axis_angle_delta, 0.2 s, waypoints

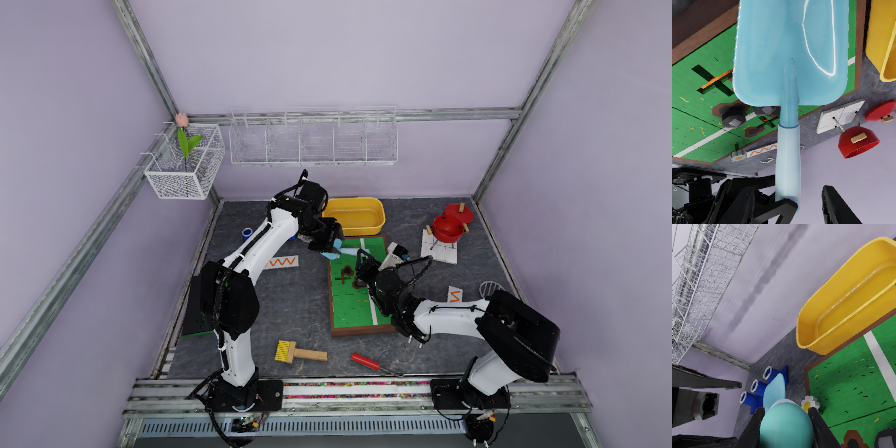R 344 -27 176, 94 31 -13, 8 -58 -81, 23. L 365 45 192, 10 -58 -81, 89 -31 33, 42. Camera -118 54 877, 64 0 -77, -1 -100 -1

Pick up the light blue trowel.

right position: 0.0 -5.6 2.4; rotation: -0.11 0.71 0.70 5.2; gripper: 0.0
left position: -0.3 0.4 0.6; rotation: 0.08 -0.51 -0.86 12.6; gripper: 4.3
